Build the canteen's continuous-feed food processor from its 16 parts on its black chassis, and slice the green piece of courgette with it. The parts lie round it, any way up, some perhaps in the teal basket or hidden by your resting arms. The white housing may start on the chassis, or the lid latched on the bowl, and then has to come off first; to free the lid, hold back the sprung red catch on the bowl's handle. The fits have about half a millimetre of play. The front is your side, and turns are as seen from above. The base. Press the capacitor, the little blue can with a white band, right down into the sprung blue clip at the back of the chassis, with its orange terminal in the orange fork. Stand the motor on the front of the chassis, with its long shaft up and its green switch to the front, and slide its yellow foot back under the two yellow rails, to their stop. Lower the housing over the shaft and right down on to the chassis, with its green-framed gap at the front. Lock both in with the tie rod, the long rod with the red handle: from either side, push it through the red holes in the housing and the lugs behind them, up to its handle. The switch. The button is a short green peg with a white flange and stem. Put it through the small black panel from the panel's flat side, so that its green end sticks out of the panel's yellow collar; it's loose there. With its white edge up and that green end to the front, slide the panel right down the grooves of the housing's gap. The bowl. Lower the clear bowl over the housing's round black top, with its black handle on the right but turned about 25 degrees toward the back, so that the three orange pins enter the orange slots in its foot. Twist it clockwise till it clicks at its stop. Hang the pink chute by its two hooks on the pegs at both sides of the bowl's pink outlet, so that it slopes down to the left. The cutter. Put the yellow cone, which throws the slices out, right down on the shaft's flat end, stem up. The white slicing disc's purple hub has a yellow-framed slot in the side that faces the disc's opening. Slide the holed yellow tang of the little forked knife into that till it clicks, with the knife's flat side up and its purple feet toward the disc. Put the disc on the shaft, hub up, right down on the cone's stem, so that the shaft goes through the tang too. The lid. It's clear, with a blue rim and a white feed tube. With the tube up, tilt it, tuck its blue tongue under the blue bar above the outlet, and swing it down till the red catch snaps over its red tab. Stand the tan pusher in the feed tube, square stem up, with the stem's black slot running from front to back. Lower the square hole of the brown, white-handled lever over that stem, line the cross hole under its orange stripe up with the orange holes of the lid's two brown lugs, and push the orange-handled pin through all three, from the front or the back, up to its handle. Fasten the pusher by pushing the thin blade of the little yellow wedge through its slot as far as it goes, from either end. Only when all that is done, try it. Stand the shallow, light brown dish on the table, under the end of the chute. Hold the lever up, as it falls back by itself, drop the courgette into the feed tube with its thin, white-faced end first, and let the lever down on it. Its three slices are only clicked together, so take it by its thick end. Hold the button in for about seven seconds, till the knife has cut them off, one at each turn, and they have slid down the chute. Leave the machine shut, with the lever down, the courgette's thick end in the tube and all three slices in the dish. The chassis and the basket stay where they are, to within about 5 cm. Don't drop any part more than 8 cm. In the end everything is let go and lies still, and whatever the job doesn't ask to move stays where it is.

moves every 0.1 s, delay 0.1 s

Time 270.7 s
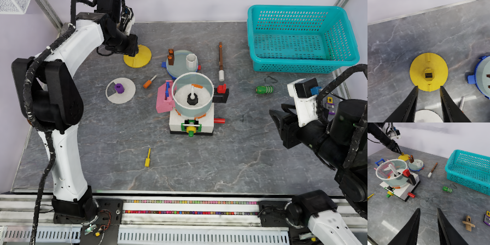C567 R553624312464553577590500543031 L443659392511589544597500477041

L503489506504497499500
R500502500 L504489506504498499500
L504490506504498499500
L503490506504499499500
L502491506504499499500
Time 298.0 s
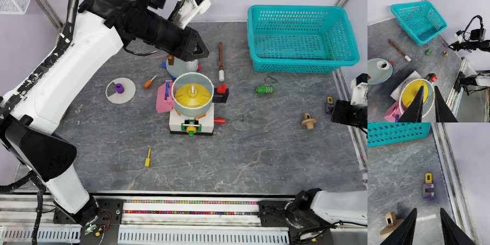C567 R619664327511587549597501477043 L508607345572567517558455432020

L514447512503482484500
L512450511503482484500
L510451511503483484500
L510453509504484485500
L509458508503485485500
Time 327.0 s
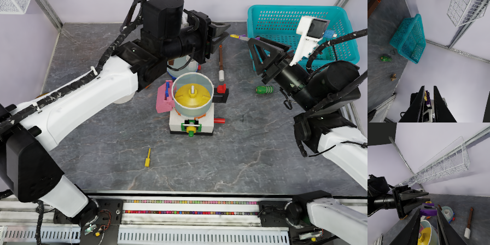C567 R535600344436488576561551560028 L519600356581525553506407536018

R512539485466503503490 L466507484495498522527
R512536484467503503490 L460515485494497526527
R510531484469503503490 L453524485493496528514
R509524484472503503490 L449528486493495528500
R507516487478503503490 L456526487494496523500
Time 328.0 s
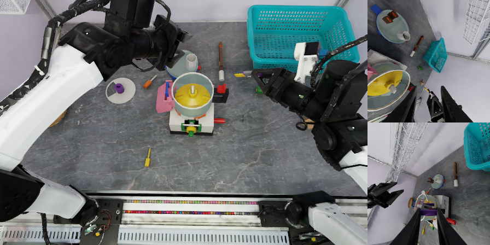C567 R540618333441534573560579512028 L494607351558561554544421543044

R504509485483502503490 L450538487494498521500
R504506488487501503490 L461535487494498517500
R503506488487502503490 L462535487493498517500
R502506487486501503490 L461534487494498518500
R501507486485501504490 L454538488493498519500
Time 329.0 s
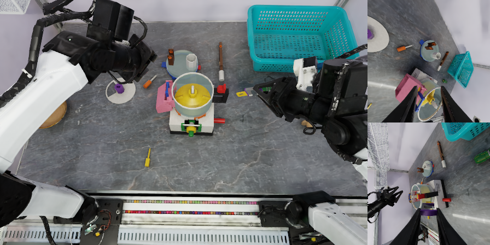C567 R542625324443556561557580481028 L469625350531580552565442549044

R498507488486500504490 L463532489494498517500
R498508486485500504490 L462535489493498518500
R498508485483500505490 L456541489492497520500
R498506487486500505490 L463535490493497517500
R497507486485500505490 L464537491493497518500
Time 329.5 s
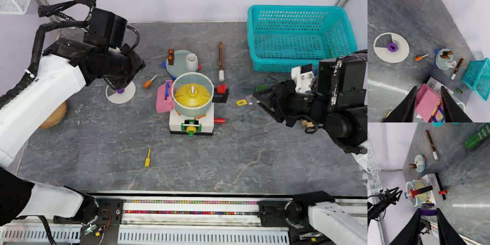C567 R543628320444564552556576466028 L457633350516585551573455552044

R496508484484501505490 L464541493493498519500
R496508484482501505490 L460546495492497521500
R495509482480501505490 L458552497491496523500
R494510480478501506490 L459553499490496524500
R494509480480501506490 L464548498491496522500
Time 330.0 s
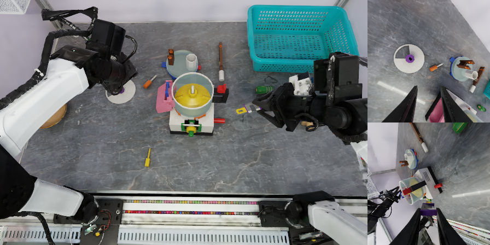C567 R542632316444572540553569451028 L446643352498587549578471555044

R493511477477501506490 L467548499491496524500
R492511476475501506490 L469548500491496526500
R490512475472501506490 L474540497492497522500
R490512473470502507490 L480528492493498516500
R490511472469502507490 L486514489495499510500
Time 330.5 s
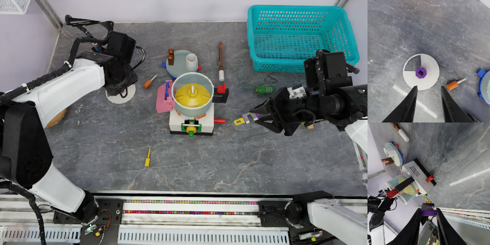C567 R541636311442579523549555433028 L438657356478587543581492559044

R489510471469503507490 L489511488495499508500
R488508471469503507490 L490512486494499507500
R487506471469503507490 L490513485494499506500
R488502475476502506490 L492513485494499505500
R488501477477502506490 L494511487495499504500
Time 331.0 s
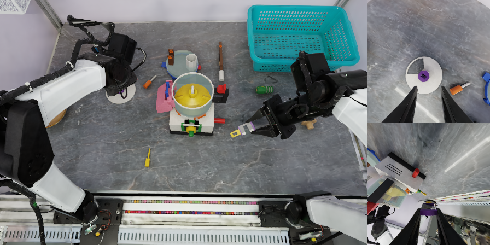C567 R539641305440580500544533417028 L436658356473586543580496559044

R488500478478502506490 L497505493497500502500
R488500478477502506490 L499503496
R490499480480502506490 L499503497
R490497481481502506490 L499502498
R489497481481502505490
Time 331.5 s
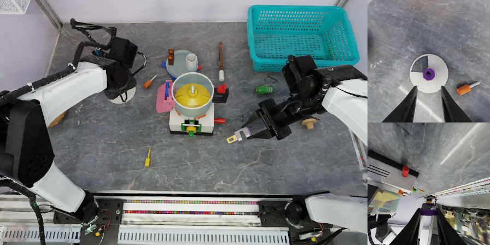C567 R537643302438577488542520411028 L435660353470586541580500559044

R489498481479502505490
R489498480479502505490
R491496482482502505490
R493494484486502504490
R494493486489502504490
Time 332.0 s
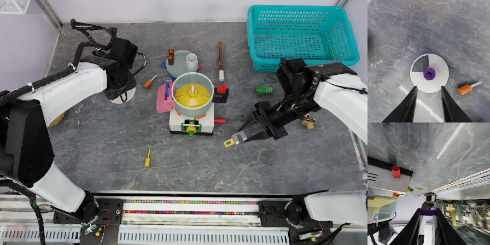C567 R535644300436574479541509409028 L435660353470586540581500559044

R494493486490501504490
R495494486490501504490
R495494487490501504490
R496495488492501503490
R497497491494501502490
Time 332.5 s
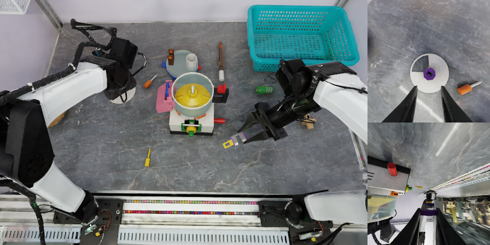C567 R534643299434571476540506408028 L435660353470586540581500559044

R498498494496501501490
R500499497
hold
hold
hold
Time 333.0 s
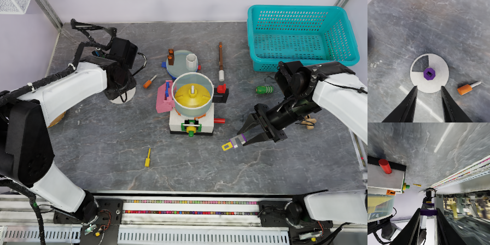C567 R533642297433569473539502408028 L435660353470586540581500559044

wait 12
L498507504499499500500
L495513508499499499500
L495515510
L494514511
L495510511
L496509511
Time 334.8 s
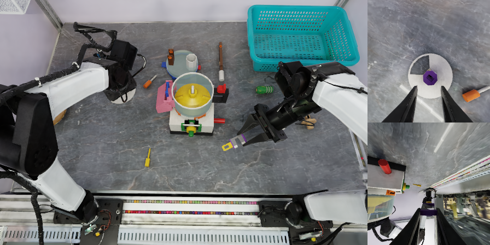C567 R533642297433569473539502408028 L434665354471588538580501560044

L497507508
L497508506
L497508505
L496510506
L495511506
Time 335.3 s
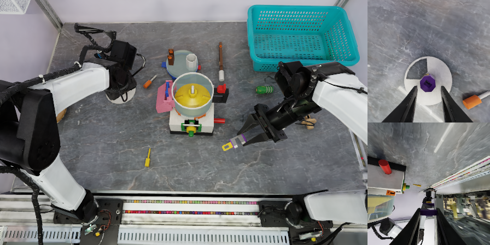C567 R533642297433569473539502408028 L433667356471587539581500559044

L495509505
L497505504
L498503503
L498502503
L498502502
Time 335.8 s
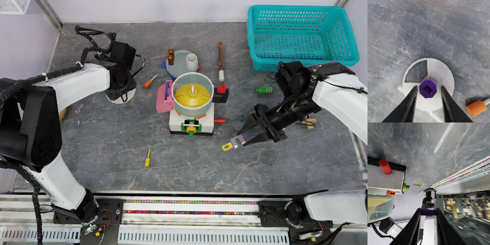C567 R533642297433569473539502408028 L432669357471587539581500559044

L498502502
L498502501
L498502501
hold
hold
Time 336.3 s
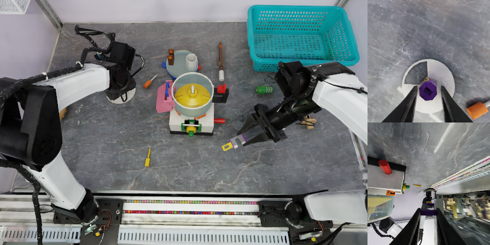C567 R533642297433569473539502408028 L432669358471587539580500560044

hold
hold
L500500500500499500460
L500500500500499500460
L501500500500499500472
L501500499500499499472
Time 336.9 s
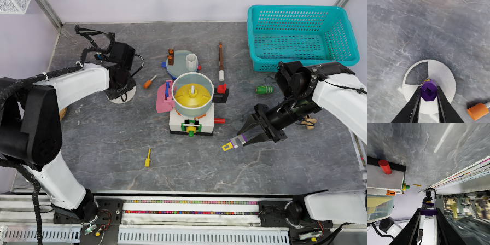C567 R533642297433569473539502408028 L432669358471587539580500559029

L501500500500499499472
L501490500
L501480499
L501470499
L501461501
L501463503
L501467504504500500490
L500472503504500499490
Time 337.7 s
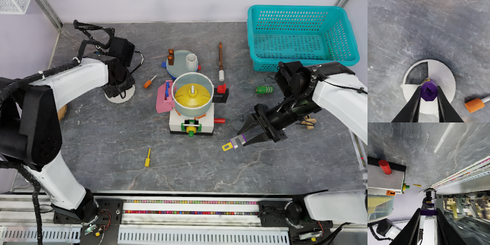C567 R533642297433569473539502408028 L432666357471589535580503560029

L501474504505500499490
L501474506506500499490
L501473508507500499490
L501476508506500499490
L501484506504500500490
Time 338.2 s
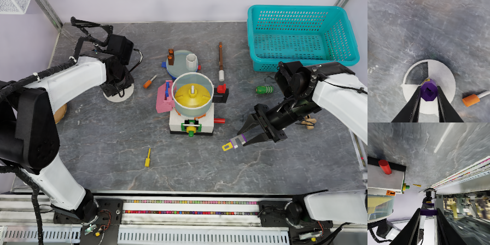C567 R533642297433569473539502408028 L432662357471588537580501560029

L500495502
L499503498
L499504498
L499503499
L499503499
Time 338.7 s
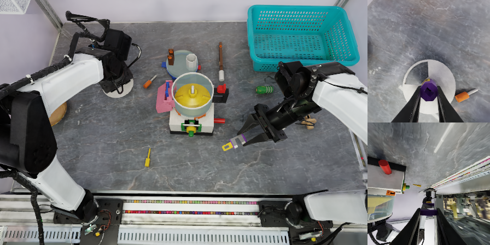C567 R533642297433569473539502408028 L432659358472588539580499560029

L499503499
L499503499
L499503499
L499503499
L499503499
L499503499
L499503499
L499503499
L500503499
L500503499
L500503499
L500503500
L500502500
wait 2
L495493489497502500490
L490484478495504501490
L488478473494506501490
L487468467493511500490
L490463464492517498490
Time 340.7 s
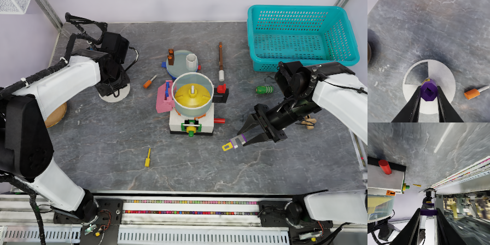C567 R533642297433569473539502408028 L429658353470589535582505557029

L495473470492515498490
L500478467490519498490
L503482463488522498490
L505481457487525497490
L507477454487526496490
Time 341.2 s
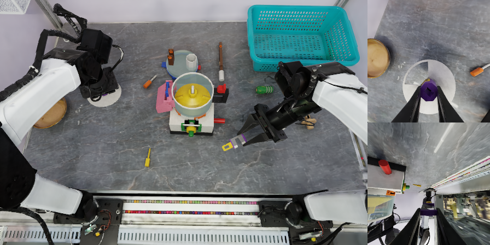C567 R533642297433569473539502408028 L426649343475592532591511540029

L512479454488528496490
L517484453487529496490
L520488452487529496490
L522490453487529496490
L527491453488529495490
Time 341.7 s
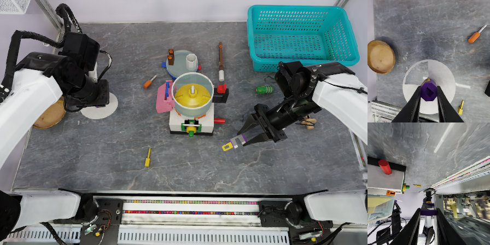C567 R533642297433569473539502408028 L428642329485595526599513509029

L529493453489529494490
L531495454490529494490
L533496454490528493490
L535497456491528493490
L536499457492527492490
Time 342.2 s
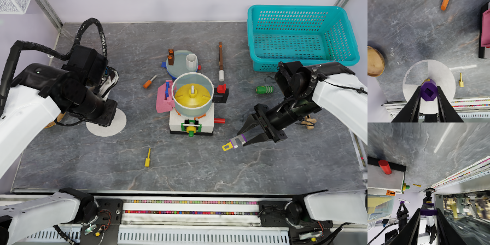C567 R533642297433569473539502408028 L438640314495598519596510473029

L538501458493527492490
L539501460493527491490
L540501463494527491490
L540502465495526490490
L541503466496526489490
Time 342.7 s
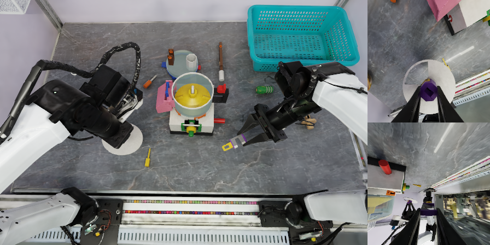C567 R533642297433569473539502408028 L452642301505599512581503441029

L543503469498525488490
L545502473499525487490
L547501476500525487490
L547501479501525486490
L547502481501525486490
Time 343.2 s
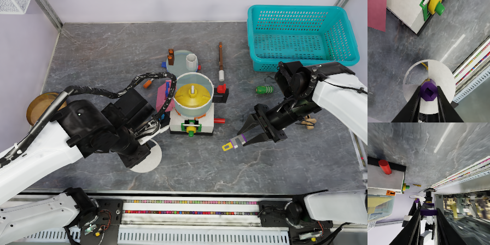C567 R533642297433569473539502408028 L467645291516598508557497418029

L547504483501525486490
L547504485501525486490
L547504487502526485490
L547502488502526484490
L546501490503527484490
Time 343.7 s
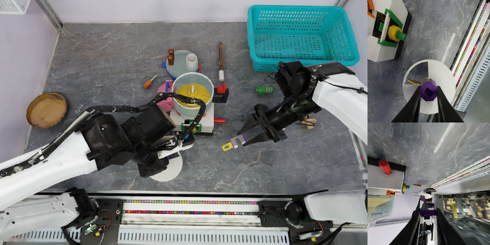C567 R533642297433569473539502408028 L481649286528596505530496405029

L547499491504527483490
L545498493505527483490
L544497494505528482490
L542496498505527482490
L541495499506527482490
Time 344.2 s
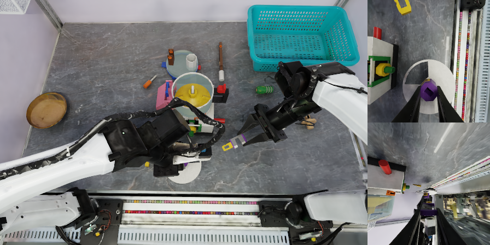C567 R533642297433569473539502408028 L494652285541591501501501400029

L532493498504521485490
L529490499504520485490
L527489499503519485490
L526489500503519485490
L522488500502515487490
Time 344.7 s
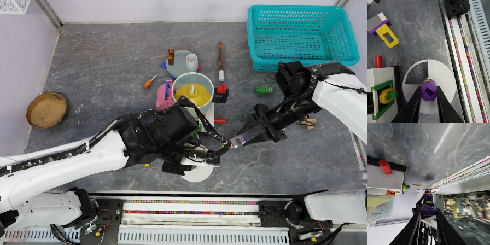C567 R533642297433569473539502408028 L502654286549587497478508403029

L521486500501513487490
L521484500501513487490
L521484501501513487490
L521483502502513487490
L523481503502513486490
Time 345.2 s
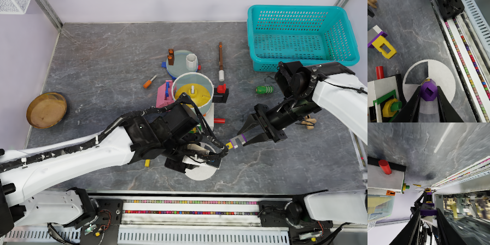C567 R533642297433569473539502408028 L505655287553584493467513406029

L522480502501511487490
L520479501500509488490
L517479499500507489490
L516479499499505490490
L515480499499504490490
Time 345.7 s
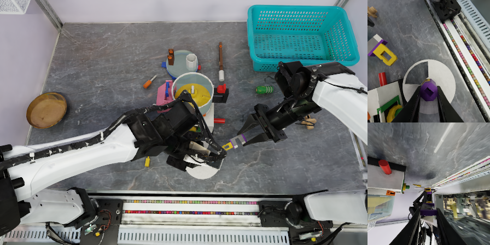C567 R533642297433569473539502408028 L507655288555583491461516409029

L515480499498504490490
L513482499498504491490
L509487498498503494490
L505493497499502497490
L502498497
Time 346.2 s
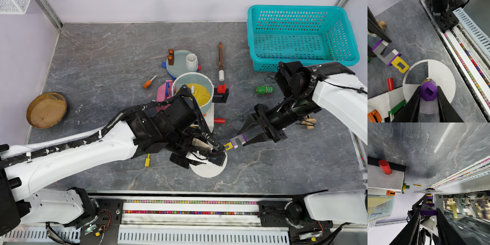C567 R533642297433569473539502408028 L510651288561578489460519410029

L500500497
hold
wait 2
R497505498
R493509496500502501490
R491512495500503501490
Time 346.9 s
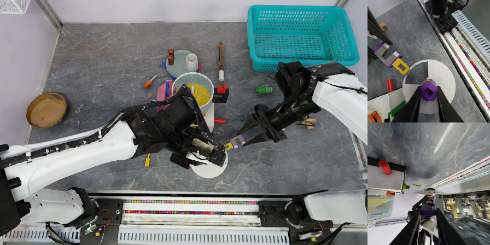C567 R533643297433569473538501408028 L511650288562578488460518410029

R490509496501503502490
R490505499502503503490
R491502502502503503490
R491501502502502503490
R491500502502501503490
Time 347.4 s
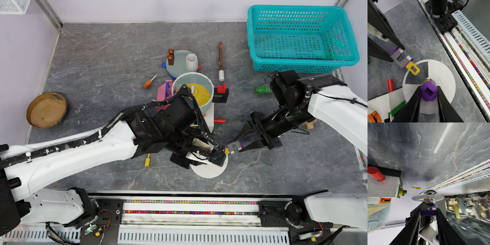C567 R532647294433569475536500407028 L511650288562578488460518410029

R491500500501501503490
R491500500501500503490
R491499500501500503490
R492498500501500503490
R492498500501500503490
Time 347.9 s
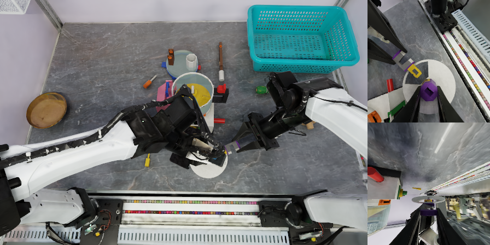C567 R530648294432569475535501406028 L510651288561578488460518410029

R492498499501500503490
R492497499501500503490
R493497500501500503490
R493496500501499503490 L502498501
R494496500501499503490 L502498501
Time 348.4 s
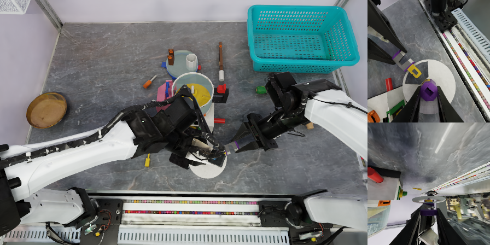C567 R529649294432570476534500406028 L510651288561579488460517410029

R494496500501499503490 L502498501
R494496500501499503490 L502498501
R495496500501499503490 L502498501
R497497500 L502498501
hold
